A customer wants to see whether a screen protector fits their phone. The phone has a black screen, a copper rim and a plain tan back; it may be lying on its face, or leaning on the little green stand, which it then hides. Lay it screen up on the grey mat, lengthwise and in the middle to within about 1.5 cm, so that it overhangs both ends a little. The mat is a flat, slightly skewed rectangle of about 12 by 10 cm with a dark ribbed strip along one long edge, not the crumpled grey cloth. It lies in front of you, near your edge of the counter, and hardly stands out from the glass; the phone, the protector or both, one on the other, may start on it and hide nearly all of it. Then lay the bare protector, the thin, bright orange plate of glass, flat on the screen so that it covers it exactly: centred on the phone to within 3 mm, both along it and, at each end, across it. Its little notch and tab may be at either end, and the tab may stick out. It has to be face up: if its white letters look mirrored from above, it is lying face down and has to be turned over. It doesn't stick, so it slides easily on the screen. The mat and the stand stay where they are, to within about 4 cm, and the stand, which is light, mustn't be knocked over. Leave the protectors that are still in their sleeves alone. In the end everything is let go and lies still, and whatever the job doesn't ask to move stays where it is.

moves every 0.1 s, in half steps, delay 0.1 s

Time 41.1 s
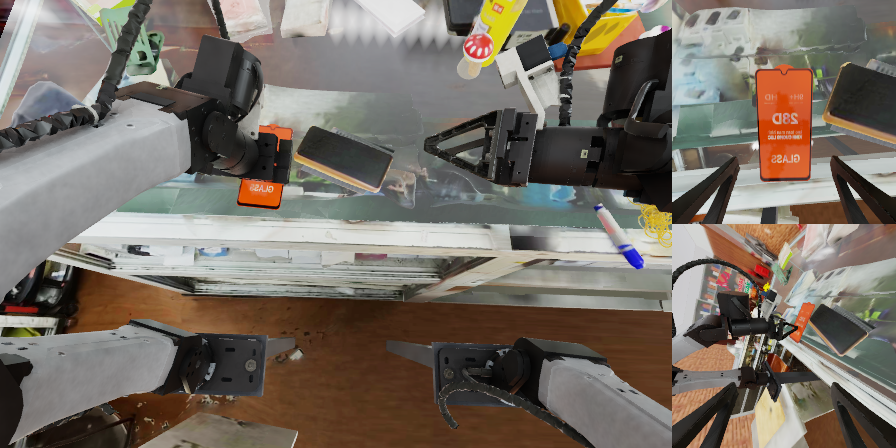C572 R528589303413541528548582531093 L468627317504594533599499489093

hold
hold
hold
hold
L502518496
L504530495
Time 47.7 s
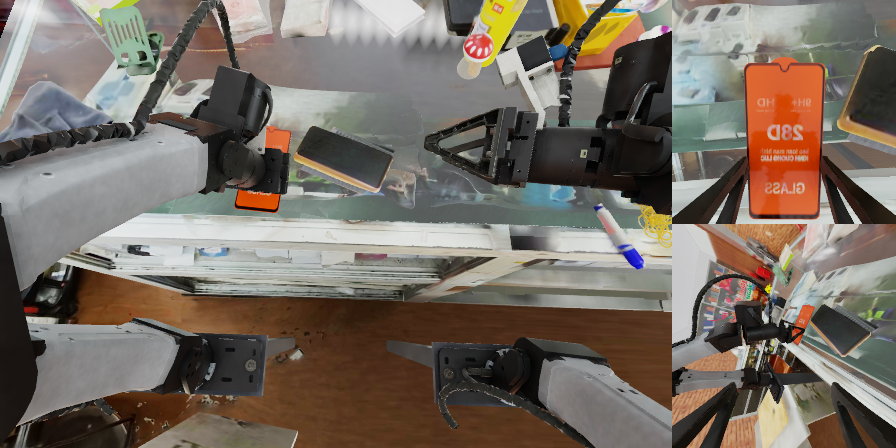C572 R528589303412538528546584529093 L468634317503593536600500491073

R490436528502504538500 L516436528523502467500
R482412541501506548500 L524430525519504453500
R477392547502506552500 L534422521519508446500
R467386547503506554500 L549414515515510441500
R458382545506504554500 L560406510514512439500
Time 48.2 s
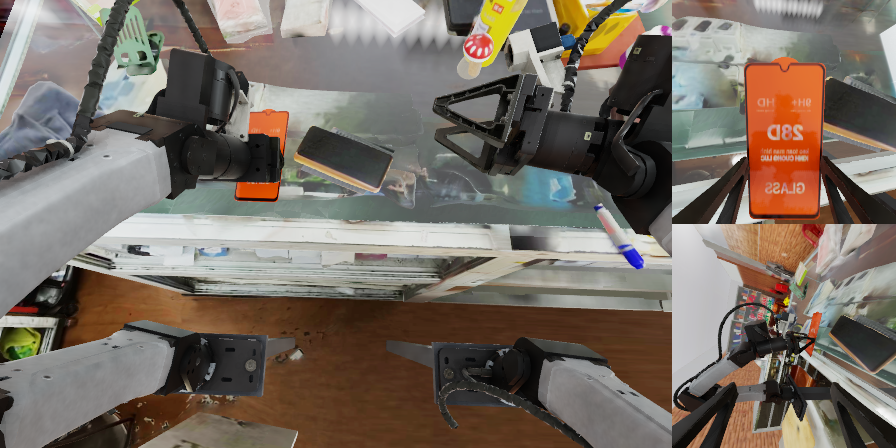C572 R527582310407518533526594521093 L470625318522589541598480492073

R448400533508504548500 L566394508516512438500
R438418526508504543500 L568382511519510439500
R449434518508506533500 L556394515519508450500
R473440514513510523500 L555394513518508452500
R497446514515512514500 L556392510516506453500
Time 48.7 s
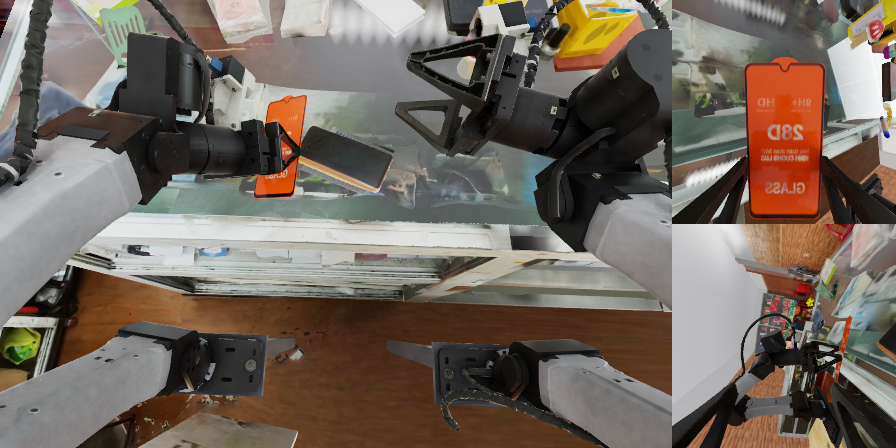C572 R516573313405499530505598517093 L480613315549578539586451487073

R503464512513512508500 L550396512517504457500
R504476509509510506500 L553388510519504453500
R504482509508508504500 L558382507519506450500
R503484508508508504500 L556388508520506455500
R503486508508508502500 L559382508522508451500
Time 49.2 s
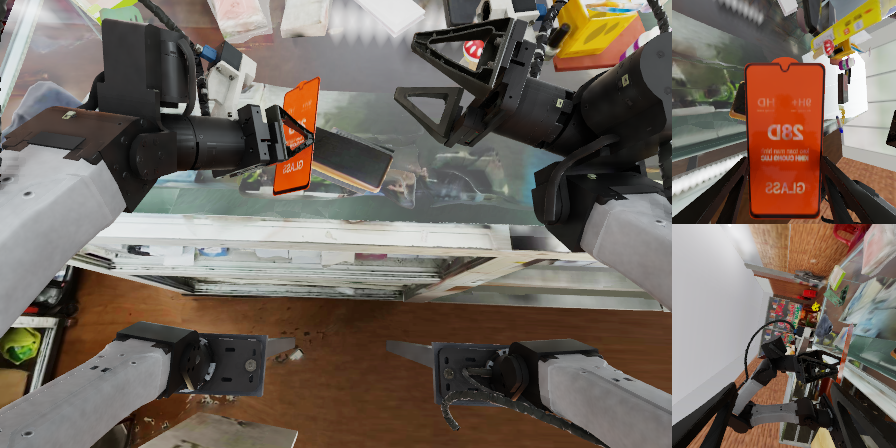C572 R516569314406494533501598520093 L487602312566565538573432489073

R503490508507508503500 L564374505523508448500
R503490508507508503500 L554384509523508453500
R503490508507508503500 L556382503525508449500
R503490508507508503500 L553388500523508448500
R503490508507508503500 L548400499523508455500
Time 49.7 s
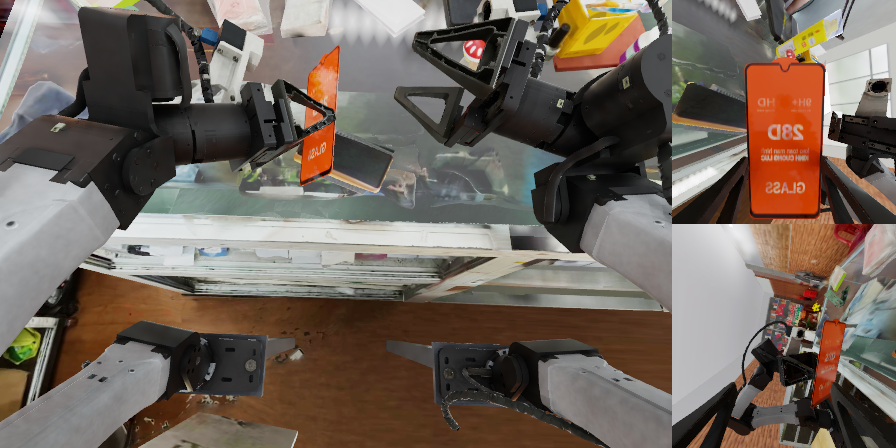C572 R516569314406494533501598520093 L495589311580547537554417489073

R503490508506506501500 L542400498523508455500
R501490509506506501500 L536404500526508456500
R501490509506506501500 L532410497524506457500
R501490509507506500500 L529412497526506463500
R501490509506506501500 L525412497528506464500
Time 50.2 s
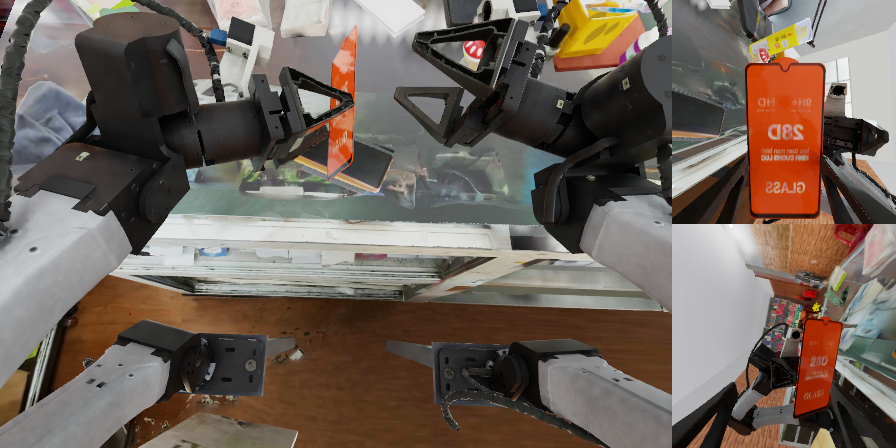C572 R516569314406494533501598520093 L501582310588530536535407490073

R501490509506506501500 L522414497528506464500
R501490509507506500500 L518420495528506464500
R501490509507506500500 L517422493527508465500
R501490509506506501500 L515424494529508468500
R501488509507506500500 L513428494528508464500
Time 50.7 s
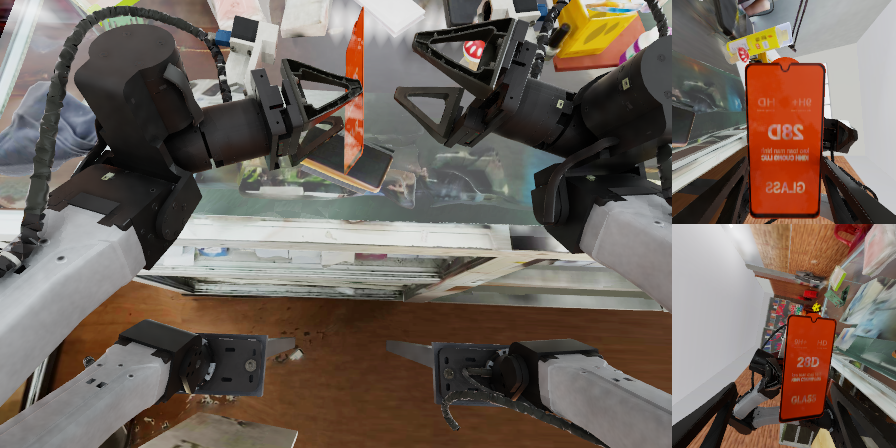C572 R516569314406494533501598520093 L504577310592515536520403489073

R501488509507506500500 L512432492527508458500
R501488509507506500500 L508438490527506465500
R501488509508506502500 L507434488528506474500
R501488509508506502500 L503426486533504480500
R503488508508506502500 L503434486531504486500
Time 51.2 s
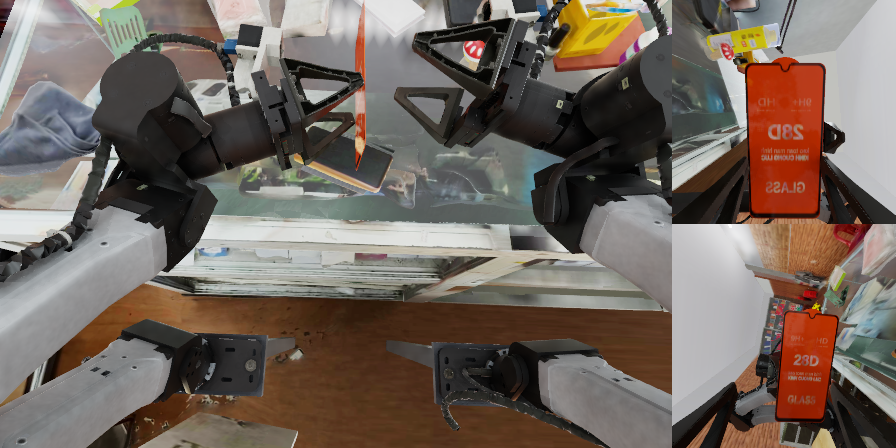C572 R516569314406494533501598520093 L506575310593501536505401489073

R503488508508506502500 L503446486527504489500
R503488508507506500500 L503454486526504492500
R503490508507506500500 L501456487526504492500
R503490508506506501500 L501456487526502492500
R502490506506506501500 L501456487524502493500
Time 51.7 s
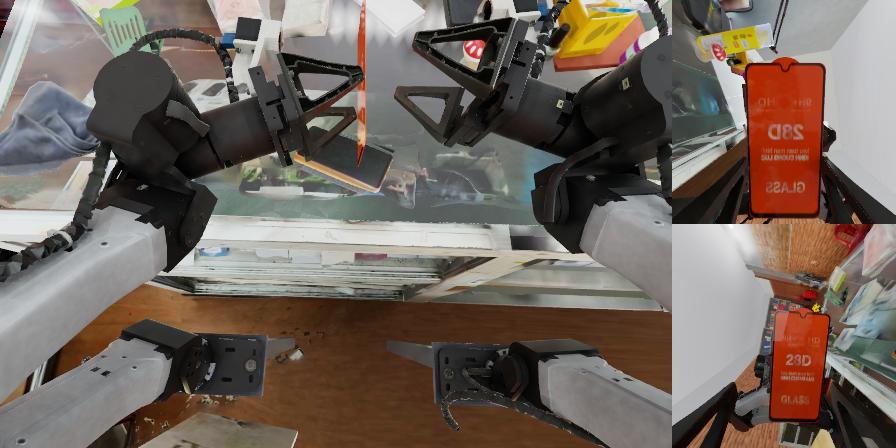C572 R516569314406494533501598520093 L506573310594499535503401487073

R500490507506506501500 L501458487524502493500
R502490506506506501500 L499458488524502493500
R503490508506506501500 L500458490524502493500
R503490508506506501500 L500458490524502493500
R502490506506504501500 L501458487524502493500
R502490506506504501500 L499458488524502493500
R502490506506504501500 L499458488524502493500
R502490506507504500500 L501458487524502493500
R502490506507504500500 L500458490524502493500
R500500500500500500500 L500500500500500500500
hold
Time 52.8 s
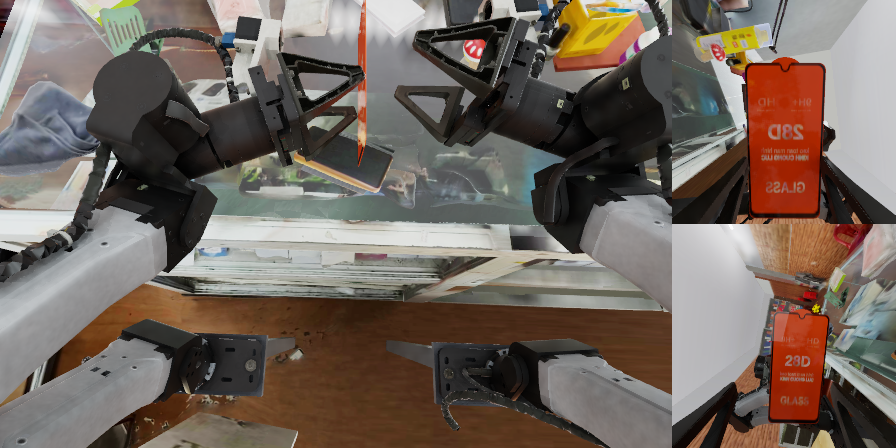C572 R516569314406494534501598520093 L506573310594499535503401487073

hold
L499482498511500498500
L499464496520500494500
L500442490532502490500
L500432486538502488500
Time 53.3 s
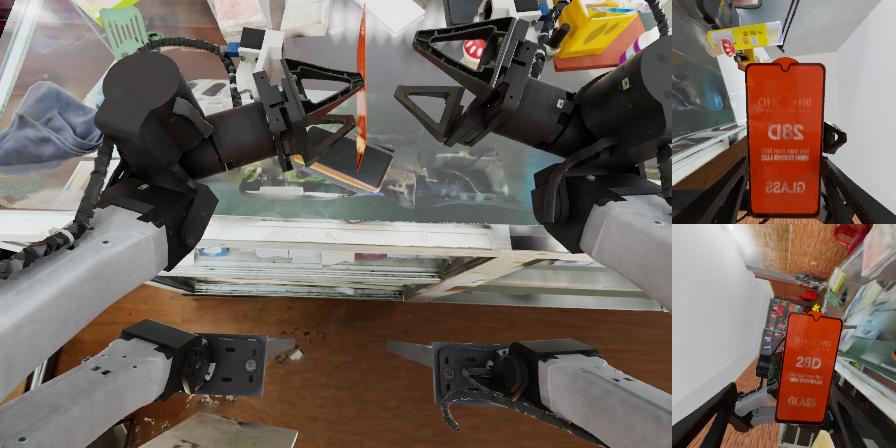C572 R516569314406494534501598520093 L506576310594502535505400493073

L500434486538502488500
L500442486532502490500
L501450487528502491500
L501454487524502493500
L501456487524502493500
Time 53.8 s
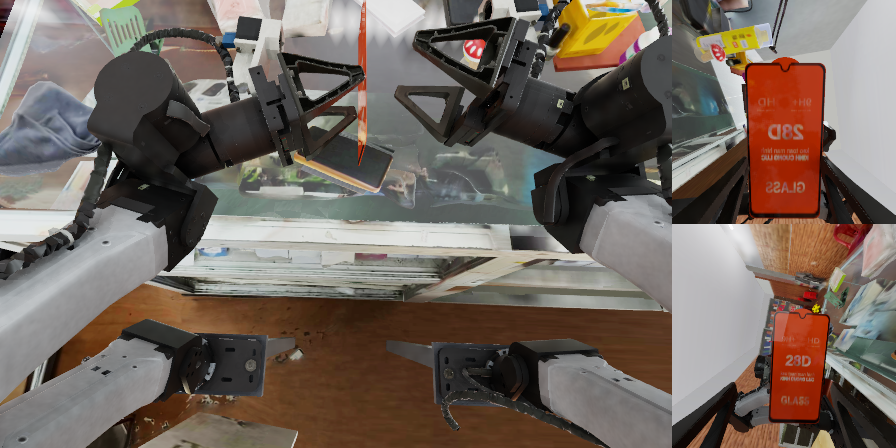C572 R516569314406494534501598520093 L506573310594498535503401487073

L501458487523502494500
L499458488523502494500
L499458488522502493500
L499458488522502493500
L499458488523502494500
L499458488523502494500
L499460488523502494500
L499458488523502494500
L499458488523502494500
L499458488523502494500
L500500500500500500500
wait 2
L500494500
L501480497512500497500
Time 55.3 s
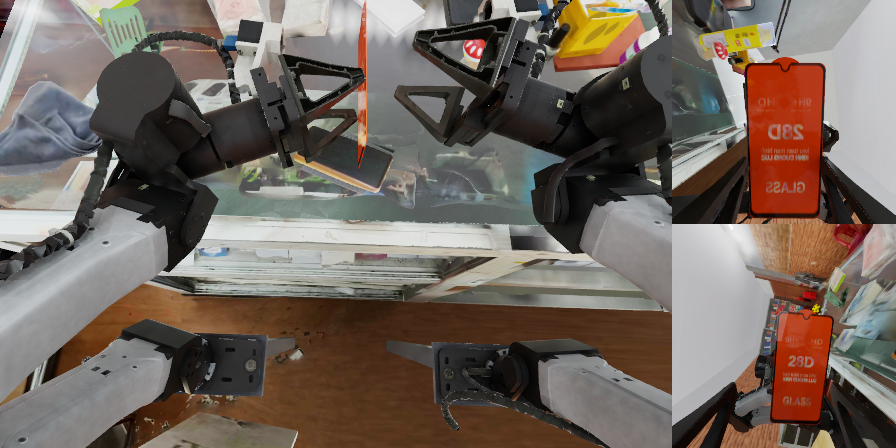C572 R516569314406494534501598520093 L506574310594500535504401489073

L500460490523502494500
L501450487529502492500
L499450488528502491500
L499456488524502493500
L500464490520502494500
L500470490517502496500
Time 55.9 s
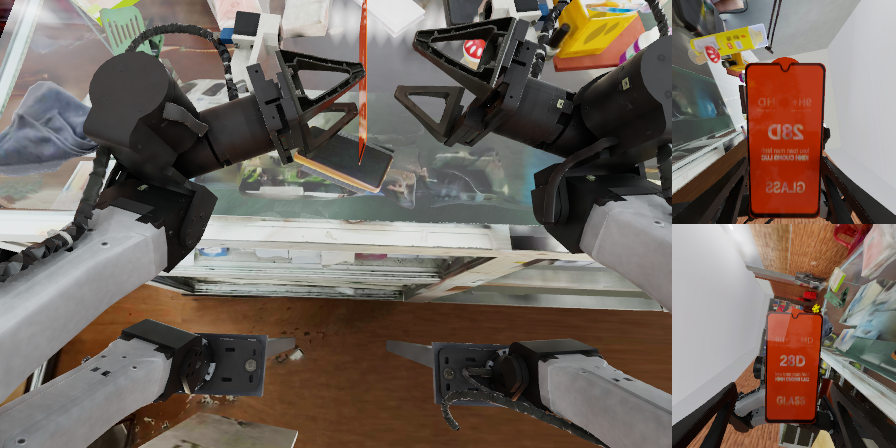C572 R516569314406494534501598520093 L506571310594496535502401484073

L500472490517502496500
L500474490514502495500
L500474490514502495500
L500474490514502495500
L499474491514502495500
L499474491514502495500
L500478493512500497500
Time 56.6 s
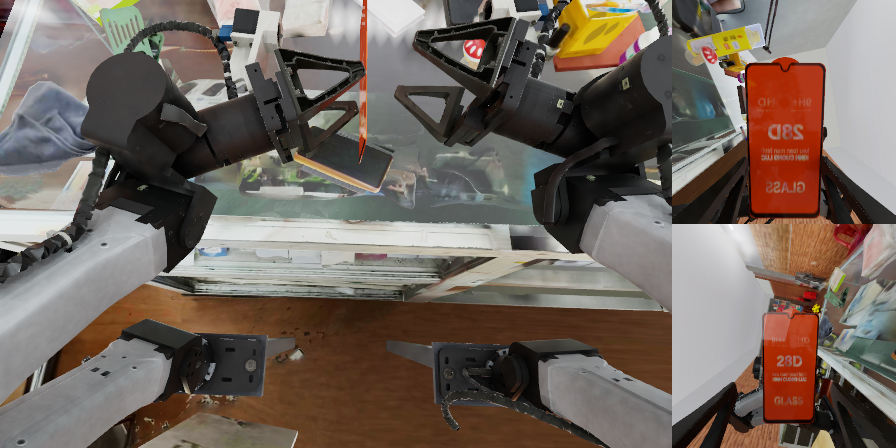C572 R516569314406494534501598520093 L506570309594495534501402482073

L501482494511500498500
L501484494511500498500
L499486496508500497500
L499486496508500497500
L499486496508500497500
L498486497508500497500
L499486496508500497500
L501488497506500498500
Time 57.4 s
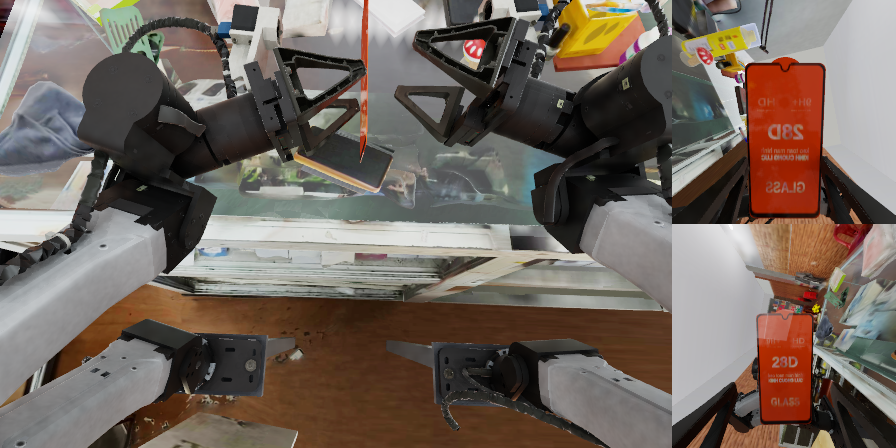C572 R516569314406494534501598520093 L506569309594494534501402480073

L499490498506500498500
L499492498
L499490498
L501492497
L501492497
L499492498
L499492498
L499492498
L499492498
L499492498
L499494498
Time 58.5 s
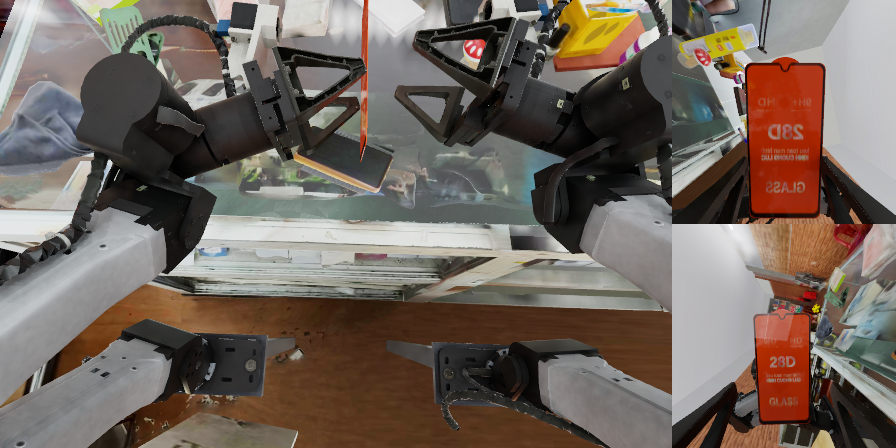C572 R516569314406494534501598520093 L506568309594493533500402478073

L499496498
hold
hold
hold
hold
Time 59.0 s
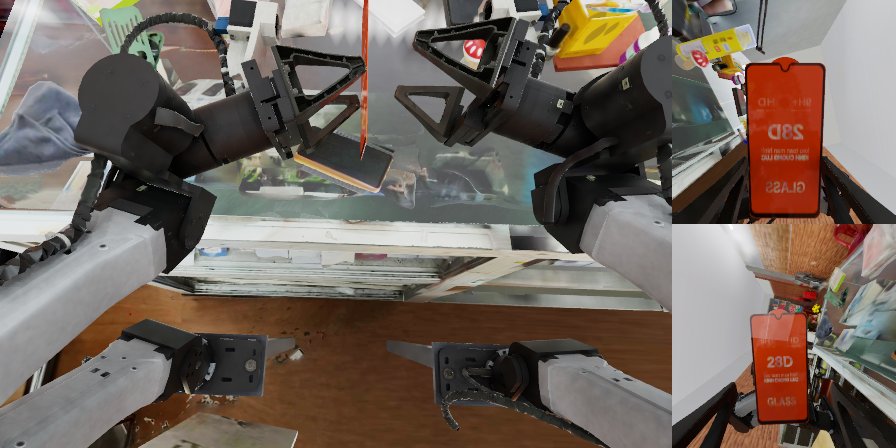C572 R516569314406494534501598520093 L506568309594492533500403477073

R485498503504504499500
R472496505509506499500 L500500500
R470496506509506499500
R473496506507508500500
R478496510506510501500
R480494509504508502500
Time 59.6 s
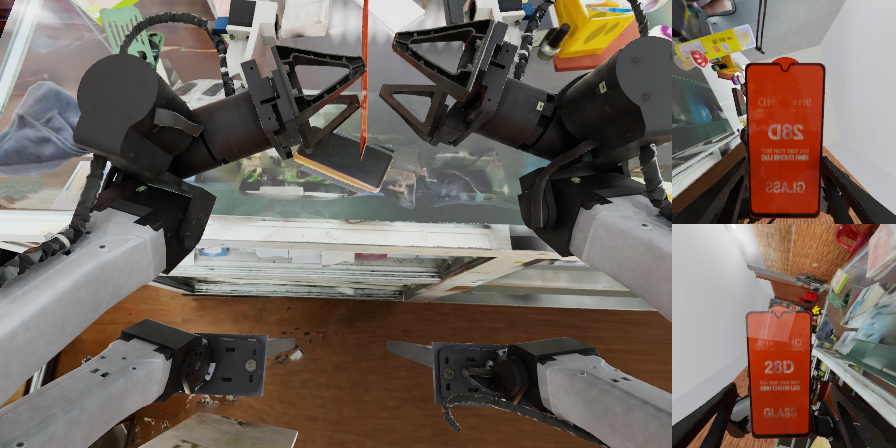C572 R511568314406493535501597524093 L506568309594492533500403476073

R482496510504508502500
R490496510503508501500
R488496508503506501500
R486494505501506502500
R483494504501506502500
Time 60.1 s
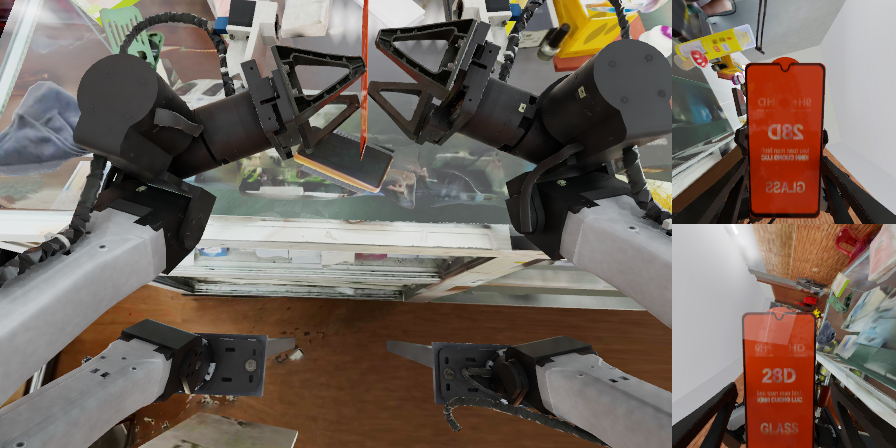C572 R508568315408492537501597524093 L506568309594492533500403476073

R488494503
R496496505
R501496504
R499494503
R498496501
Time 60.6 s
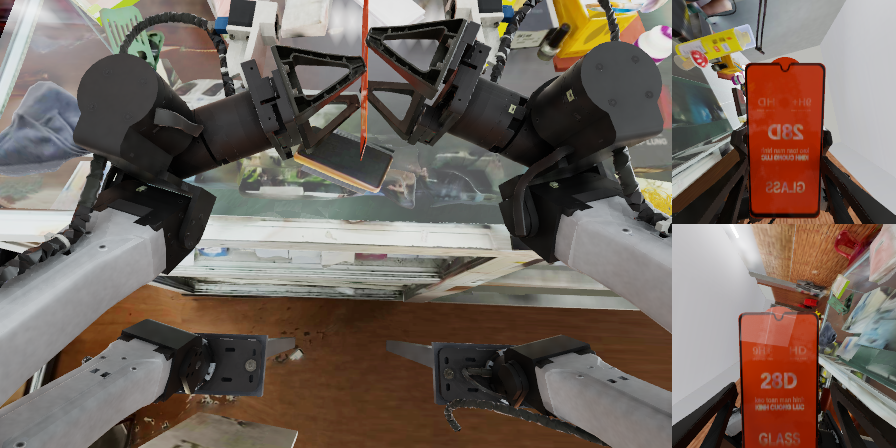C572 R506568315408491539501597524093 L506568309594492533500403476073

R498496501
R498494501
R498496501
R497496499
R497494499
R497494499
R500494500
R499494498
R499494498503500501472
R499494498503500501472
R499494498503500501485
